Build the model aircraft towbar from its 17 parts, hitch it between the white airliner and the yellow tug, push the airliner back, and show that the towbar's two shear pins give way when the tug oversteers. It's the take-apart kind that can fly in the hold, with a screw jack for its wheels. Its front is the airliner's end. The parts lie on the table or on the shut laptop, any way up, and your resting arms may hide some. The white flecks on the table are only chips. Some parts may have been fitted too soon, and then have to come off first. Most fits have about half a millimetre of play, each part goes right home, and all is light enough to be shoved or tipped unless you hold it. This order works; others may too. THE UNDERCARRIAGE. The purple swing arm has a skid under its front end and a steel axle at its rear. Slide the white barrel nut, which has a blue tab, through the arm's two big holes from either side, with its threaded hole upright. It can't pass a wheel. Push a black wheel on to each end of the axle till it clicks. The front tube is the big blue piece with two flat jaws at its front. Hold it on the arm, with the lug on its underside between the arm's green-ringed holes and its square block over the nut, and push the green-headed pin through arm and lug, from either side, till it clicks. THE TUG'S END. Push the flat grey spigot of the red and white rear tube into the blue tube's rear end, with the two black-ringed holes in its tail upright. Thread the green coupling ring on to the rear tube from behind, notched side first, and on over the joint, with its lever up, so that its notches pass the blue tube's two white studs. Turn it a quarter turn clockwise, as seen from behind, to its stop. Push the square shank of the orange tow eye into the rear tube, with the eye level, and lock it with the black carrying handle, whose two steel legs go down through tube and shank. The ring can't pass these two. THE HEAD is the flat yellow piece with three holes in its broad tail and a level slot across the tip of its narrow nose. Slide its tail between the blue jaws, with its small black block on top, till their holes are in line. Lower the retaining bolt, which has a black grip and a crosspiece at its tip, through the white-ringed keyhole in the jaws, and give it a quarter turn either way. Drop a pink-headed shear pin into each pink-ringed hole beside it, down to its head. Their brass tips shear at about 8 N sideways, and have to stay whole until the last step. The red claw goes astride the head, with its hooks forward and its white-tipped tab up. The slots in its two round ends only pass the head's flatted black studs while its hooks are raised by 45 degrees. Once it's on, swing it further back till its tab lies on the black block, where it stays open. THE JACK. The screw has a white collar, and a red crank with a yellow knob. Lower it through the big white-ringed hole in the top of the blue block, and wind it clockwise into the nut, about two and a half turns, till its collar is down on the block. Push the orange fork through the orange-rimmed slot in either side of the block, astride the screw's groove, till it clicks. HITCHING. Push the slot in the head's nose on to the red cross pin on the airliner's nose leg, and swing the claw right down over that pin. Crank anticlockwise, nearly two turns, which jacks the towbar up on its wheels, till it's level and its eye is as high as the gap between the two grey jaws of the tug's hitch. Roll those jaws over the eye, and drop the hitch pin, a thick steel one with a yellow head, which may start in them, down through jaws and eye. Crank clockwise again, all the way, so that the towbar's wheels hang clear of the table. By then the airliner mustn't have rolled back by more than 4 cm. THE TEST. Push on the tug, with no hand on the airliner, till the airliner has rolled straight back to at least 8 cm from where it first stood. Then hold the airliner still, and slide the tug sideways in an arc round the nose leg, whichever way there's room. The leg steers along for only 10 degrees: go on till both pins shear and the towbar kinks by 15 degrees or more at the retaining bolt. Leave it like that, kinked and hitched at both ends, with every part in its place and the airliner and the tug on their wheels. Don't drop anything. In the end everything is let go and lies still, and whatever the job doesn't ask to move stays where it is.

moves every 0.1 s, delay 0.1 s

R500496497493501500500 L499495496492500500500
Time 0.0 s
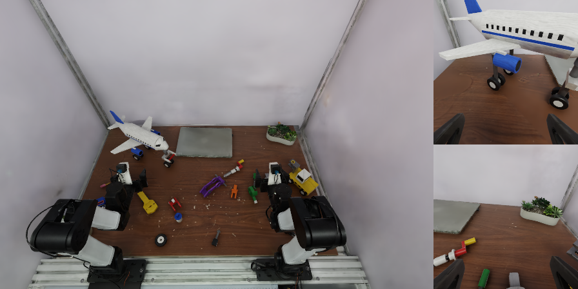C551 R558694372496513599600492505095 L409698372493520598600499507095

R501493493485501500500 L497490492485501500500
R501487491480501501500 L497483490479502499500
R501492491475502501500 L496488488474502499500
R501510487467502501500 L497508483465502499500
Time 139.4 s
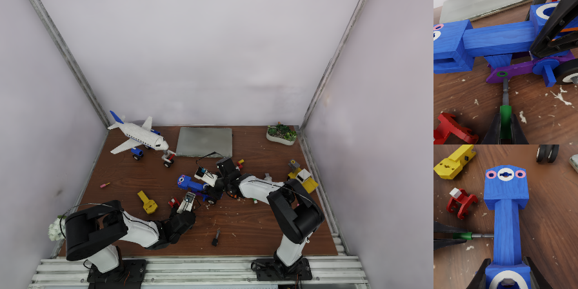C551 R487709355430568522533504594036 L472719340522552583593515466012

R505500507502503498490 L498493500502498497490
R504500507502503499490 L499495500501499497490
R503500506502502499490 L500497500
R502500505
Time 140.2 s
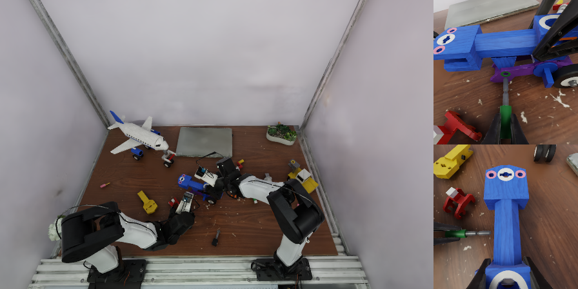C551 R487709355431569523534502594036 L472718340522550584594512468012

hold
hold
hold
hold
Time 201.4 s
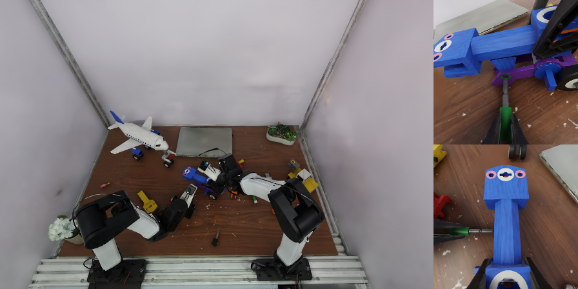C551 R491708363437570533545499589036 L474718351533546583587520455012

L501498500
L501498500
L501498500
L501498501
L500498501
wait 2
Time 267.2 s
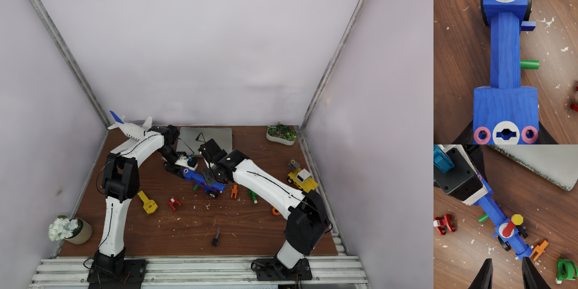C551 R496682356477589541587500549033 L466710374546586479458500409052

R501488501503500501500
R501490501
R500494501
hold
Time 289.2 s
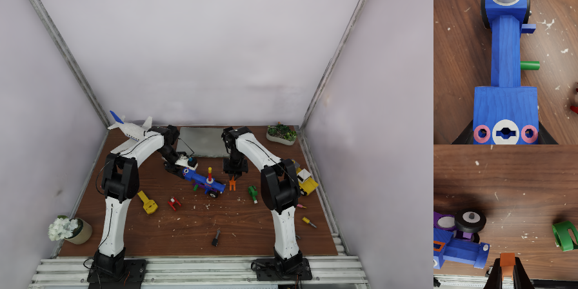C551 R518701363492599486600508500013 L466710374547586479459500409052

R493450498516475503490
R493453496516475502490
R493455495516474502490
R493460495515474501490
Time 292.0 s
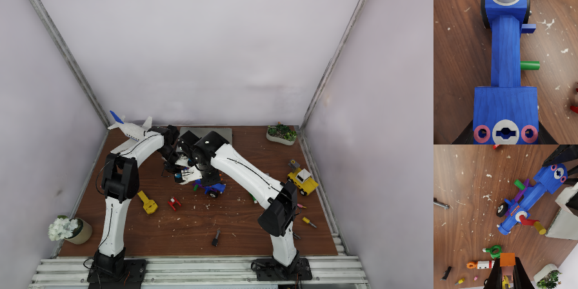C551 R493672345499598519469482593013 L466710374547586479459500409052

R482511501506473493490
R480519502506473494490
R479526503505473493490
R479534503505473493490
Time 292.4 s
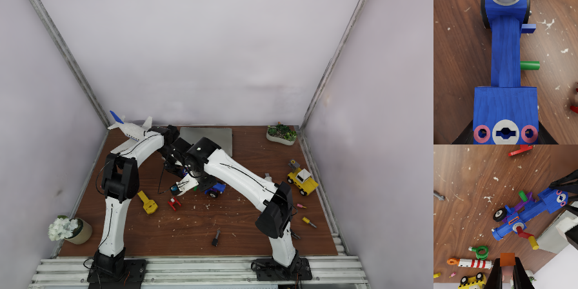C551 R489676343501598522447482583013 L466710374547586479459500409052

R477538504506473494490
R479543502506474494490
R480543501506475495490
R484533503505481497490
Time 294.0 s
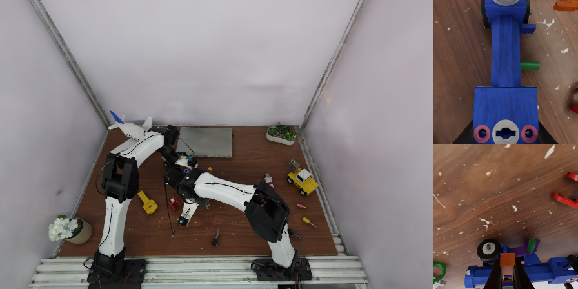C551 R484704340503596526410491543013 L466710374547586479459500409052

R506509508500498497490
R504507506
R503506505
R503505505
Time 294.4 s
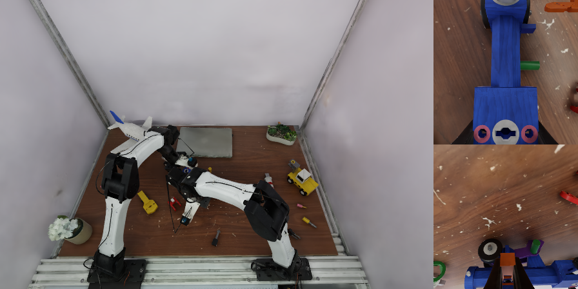C551 R485705341504597526410493542013 L466710374547586479459500409052

R503505505
R503505505
R503504505
R502504503
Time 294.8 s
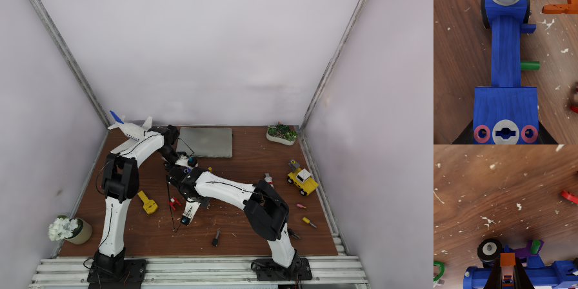C551 R485706342505596526409493542013 L466710374547586479459500409052

R501502502
hold
hold
hold
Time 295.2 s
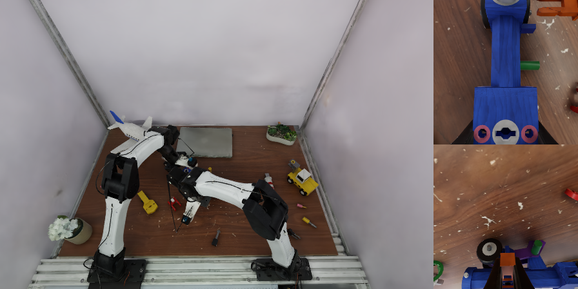C551 R486706343505596526409494541013 L466710374547586479459500409052

R502499502
R502497504501500499490
R503497505
R502497505
R502498505
R501498505
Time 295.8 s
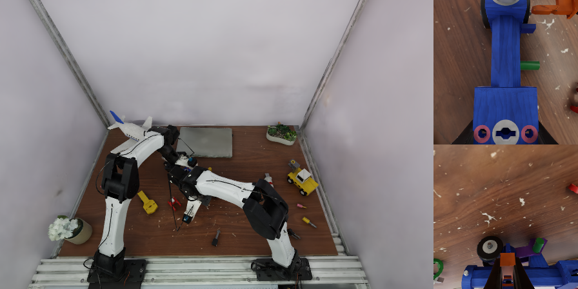C551 R487706344506596527409494541013 L466710374547586479458500409052

R500498504
R499497502
R498497501
R498497501
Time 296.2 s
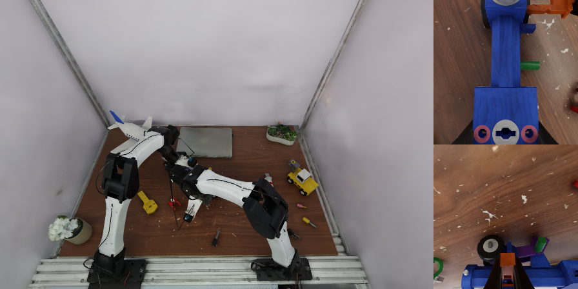C551 R488707345507596527409495541013 L466710374547586479458500409052

R498497501
R498497501
R498497501
R498497501
R498497501
R499498500
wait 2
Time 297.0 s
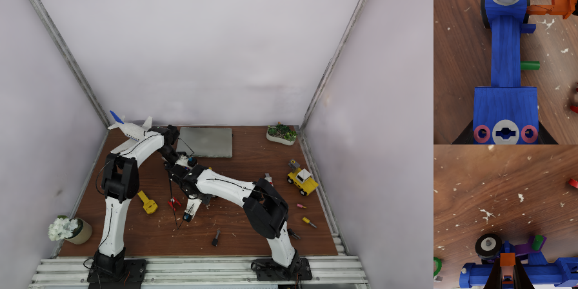C551 R487706345506596527409494541013 L466710374547586479458500409052

hold
R501500500
R501500501
R501500502
R501500503
R502501503
R502501503
R501501502
R501502502
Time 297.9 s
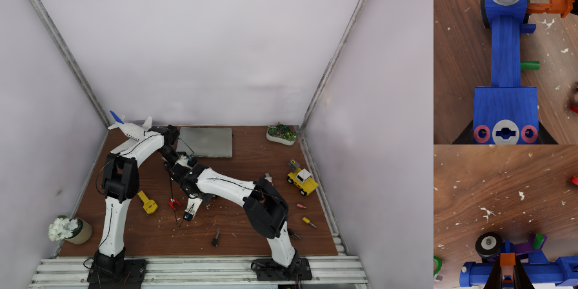C551 R487706346506596527409494541013 L466710374547586479458500409052

R501502503
R501502503
R501502503
R501502504
R502502504
R502502505
R500501503
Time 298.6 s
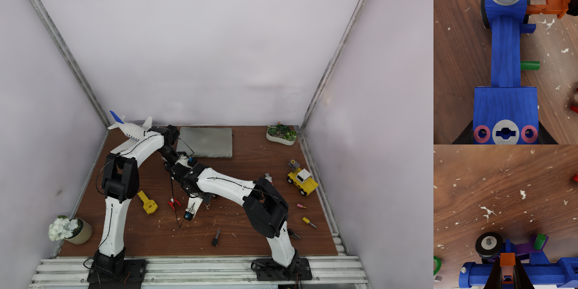C551 R488706347506596527409494541013 L466710374547586479459500409052

hold
hold
hold
R501501502502500500509
R503501505504500499500
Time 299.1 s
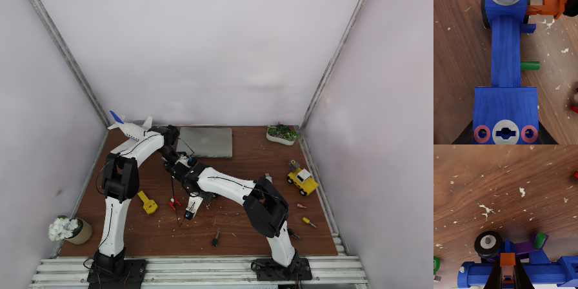C551 R488706347506596527409494541013 L466710374547586479458500409052

R504501507506500499500
R505501509505500499500
R505500510504500499500
R505500509
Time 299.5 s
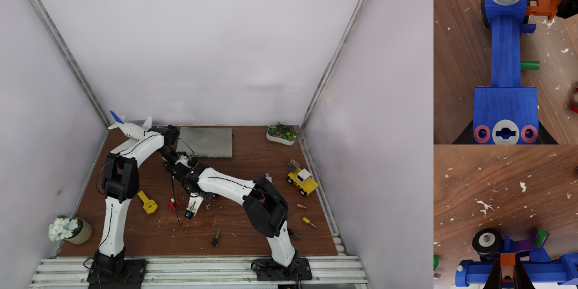C551 R489706349507595530409494541014 L466710374547586479459500409052

R505500509
R506500511
R507500513
R508499515
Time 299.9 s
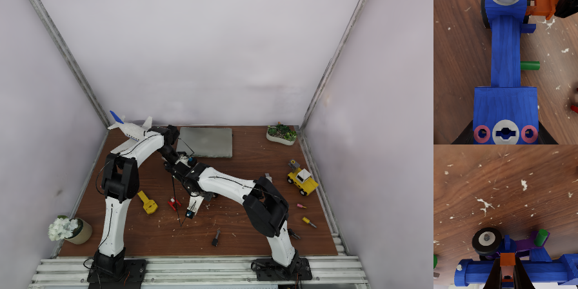C551 R489707349507595530409494540014 L466710374547586479459500409052

R509499517
R509499518503502500500
R510500518503502499500 L499500498
R510500519503502499500 L499500498
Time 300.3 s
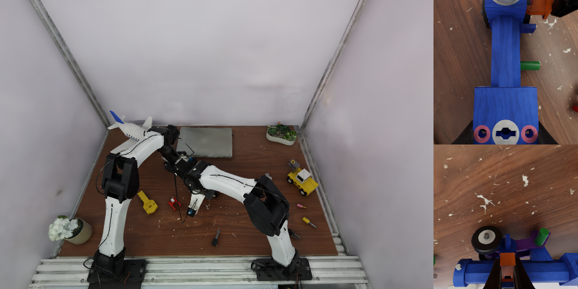C551 R490706351506596529408494540014 L466710375547586480459501409052

R510500519504502499500 L499500497
R509500518504502498500 L500500497
R508500516504502498500 L499500497
R508500516504503498500 L499500497
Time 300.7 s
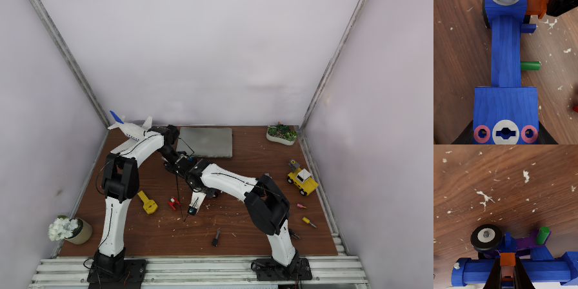C551 R490706352505596528408494539014 L466710375547586480459501409052

R508500515505503498500 L499500497
R507500515505503498500 L499500497
R507500514505503498500 L499500497
R507500514505503498500 L499500497
R507500514505502498500 L499500497
R507500514505502498500 L499500498
R507500514505502498500 L499500497
R507500514505503498500 L499500498
R507500514505503498500 L499500498
R507500514505503498500 L499500498
R507500514505503498500 L500500498
R507500514505503498500 L500500498
R507500514505503498500 L500500498
R507500514505503498500 L500500498
R507500514505503498500 L500500498
R507500513505503498500 L500500498
R507500513505503498500 L500500498
R507500514505503498500 L500500498
R507500514505503498500 L500500498
R507500514505503498500 L499500498
R507500514505503499500
R508500515504503499500 L500500498
R509499517504503499500 L500500498
R509499519503503499500
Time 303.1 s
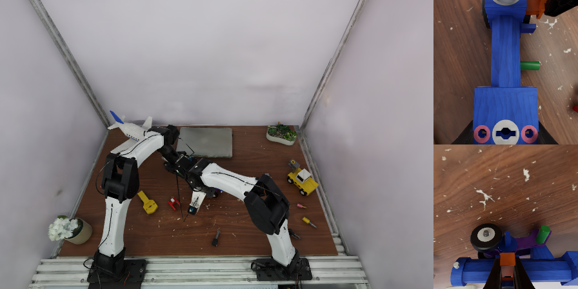C551 R490706352505596527408494539014 L466710375547586480459501409052

R510498520503503499500 L500500498
R509498518503503499500
R508498515503502499500
R507498513503502498500
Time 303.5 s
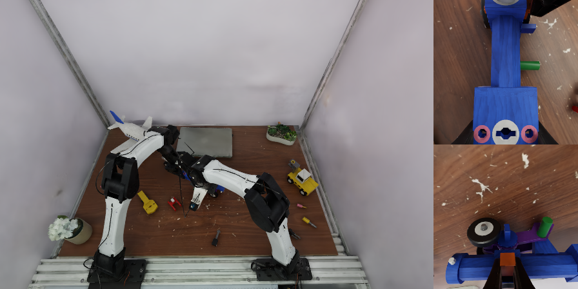C551 R492706355505596527409493541014 L466710374547586480459501409052

R508498514503502498500
R508498514503502498500
R508498514504502499500
R508498514504502499500
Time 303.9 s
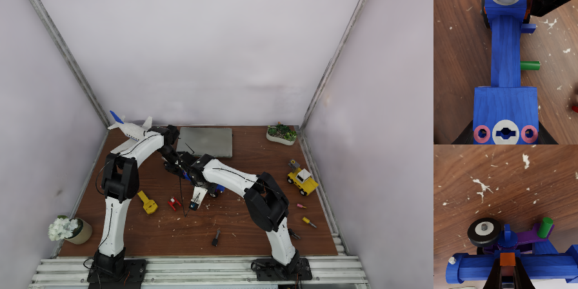C551 R492706356505597525409494540014 L466710374547586480459501409052

R508498514504502499500
R508498514504502498500
R508498514505502498500
R507498514505502498500
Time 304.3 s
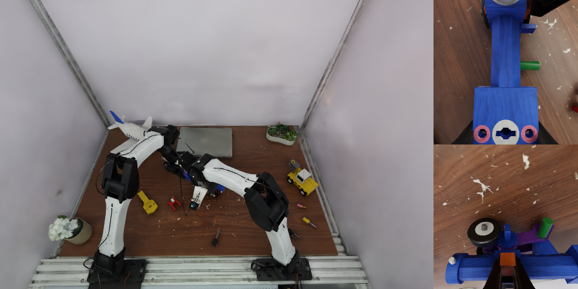C551 R492706356505597525409494540014 L466710374547586480459501409052

R507498514505502498500
R506498511505502498500
R504498508505502498500
R503498506505502498500
R502498504505502498500
R501498501505502498500
R501498501505502498500
R502499502505502498500
R502499503505502499500
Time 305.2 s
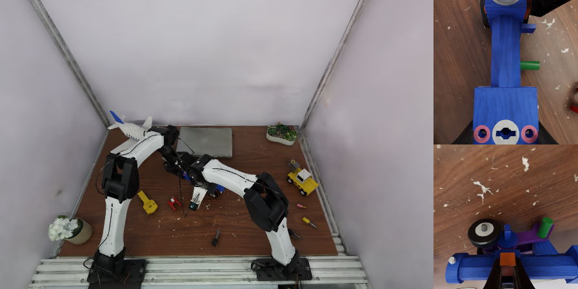C551 R491706355505597525409494541013 L466710374547586479459500409052

R502499503505501499500
R503499503504501499500
R503499503504501499500
R503499503504501499500
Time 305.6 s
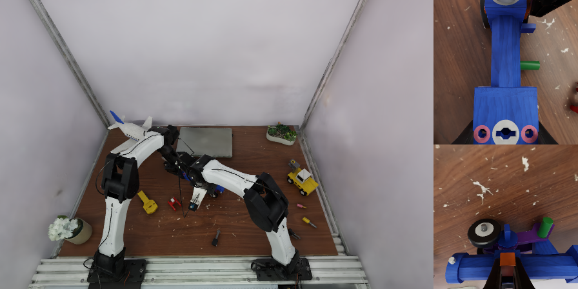C551 R491706355505597526409494541014 L466710374547586479459500409052

R503499503504501499500
R503498503504501499500
R503498503503501499500
R503498503503501499500
R503498503503501499518 L500500501500500500518
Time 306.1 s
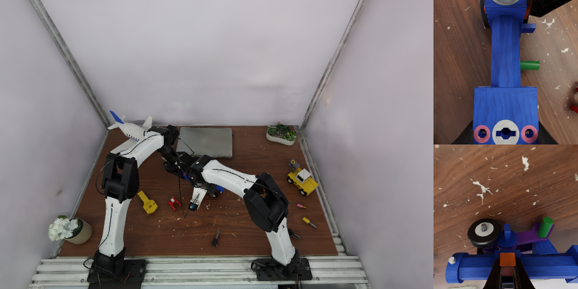C551 R491706355506596526409494541013 L466710374547586479459500409052

R503498503503501499518 L500500501500500500518
R502499502502501499511 L502500503500499499513
R500500497 L506499511503497497500
R499500496 L507499512503496497500
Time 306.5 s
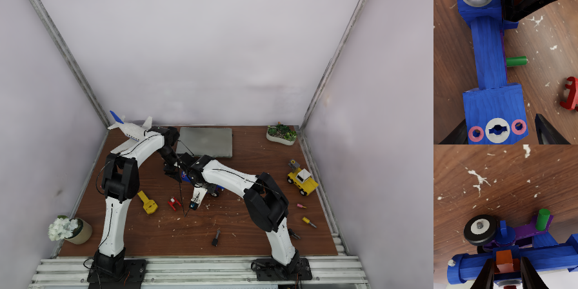C551 R492706357508595530409494541030 L464710371543587475455496411068

R498500496 L506499512503496497500
R499486490498502501500 L498488511501496497500
R499473484498504501500 L489476509499497498500
R494471486499507504500 L483474508499497498500
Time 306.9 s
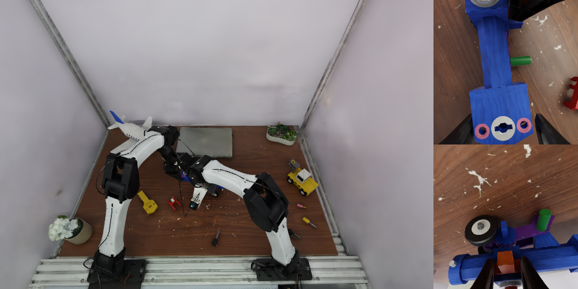C551 R493706357508595530410495543031 L465709373544587477456498410068

R487472489500509507500 L476478505497495498500
R483478492502511509500 L473485501497495499500
R481482493502512510500 L475484502498495498500
R478487494502513511500 L471480504500494498500
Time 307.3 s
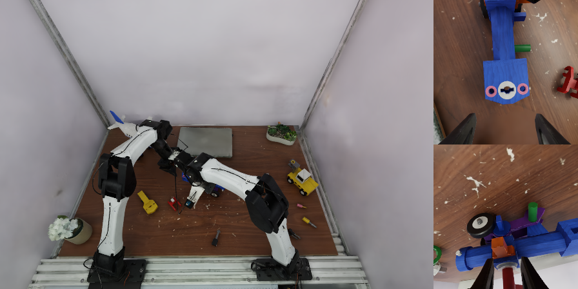C551 R490701355507595530416489553031 L458704375545586478461497408068

R475491495502515512500 L461477507502490498500
R475494496501514511500 L455476509503489498500
R474498497501515512500 L450473507504487499487
R473502497500516512500 L450470503505487499487
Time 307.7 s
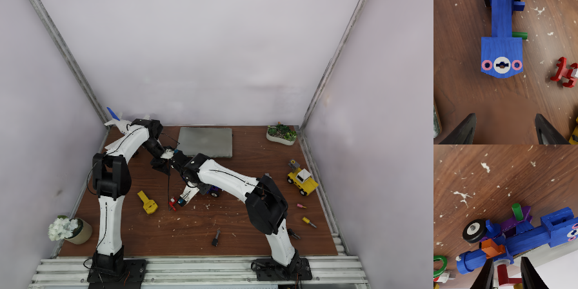C551 R485698354503594533426480564031 L447702377548585481470495405063

R474504496499515511500 L455471499505489500493
R471503497499515512500 L457474496504489500490
R470502497500515512500 L458478493503490500490
R471502496500515512500 L461481491502491500495
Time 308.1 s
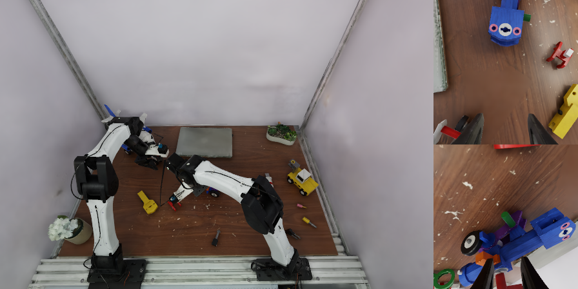C551 R481699354501594534437475573031 L434697378550586489482498402049

R471503495499515512506 L459480489502490500500
R471503495499516513506 L459478487502489500500
R471503496499515513500 L461479486502490500500
R468503495499517514505 L475482489502494500500
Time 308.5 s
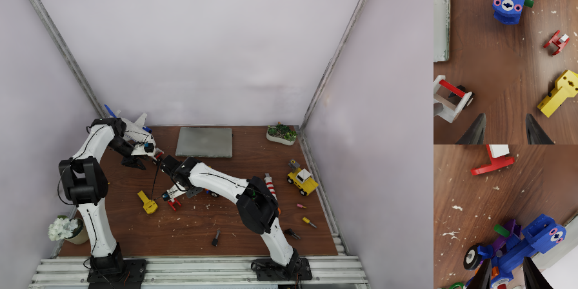C551 R475701353499594535452469582036 L421694376551586495495498400047

R465504494499519516505 L489486492
R462504493498520517508 L498490493
R461504492497522518506 L500491493
R460504492497522519508 L500491494
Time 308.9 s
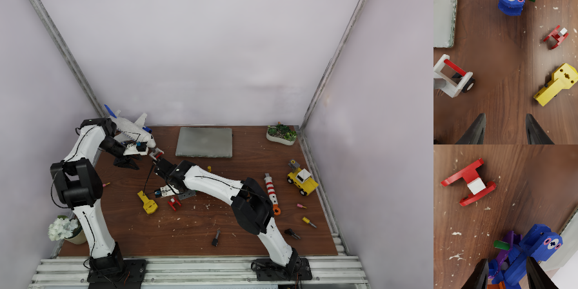C551 R468702352495593536472464589044 L416692375552586498500498400047

R461504491497523519505 L500491494
R461505489496522519507 L500491495
R460504489495522519505 L500493496
R460504489495523520508 L500496498
